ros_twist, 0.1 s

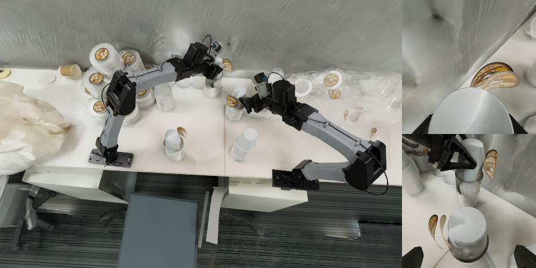R 284 -162 235, 63 61 -49, 69 -72 0, 92. L 449 -8 203, 62 -59 -52, -69 -72 0, 67. Camera -272 -4 984, 42 3 -91, 11 -99 2

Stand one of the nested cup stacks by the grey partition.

right_twist: {linear: {x: 0.001, y: -0.001, z: -0.006}, angular: {x: 0.00, y: 0.00, z: 0.00}}
right_gripper: {position: 0.092}
left_twist: {linear: {x: 0.000, y: 0.000, z: 0.000}, angular: {x: 0.01, y: -0.01, z: 0.03}}
left_gripper: {position: 0.040}
